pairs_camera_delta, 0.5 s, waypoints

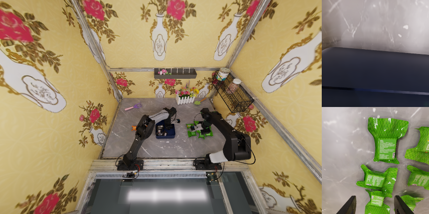R 356 214 839, 2 64 77, -9 -76 64, 48. L 75 198 962, 10 64 76, 12 75 -65, 56. Camera 882, -1 -64 -77

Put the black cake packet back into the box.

R: rotation rx=+0.1 ry=+0.0 rz=+0.0 grip=+1 | L: position x=+0 y=-32 z=-38 rotation rx=+4.3 ry=+3.1 rz=-2.7
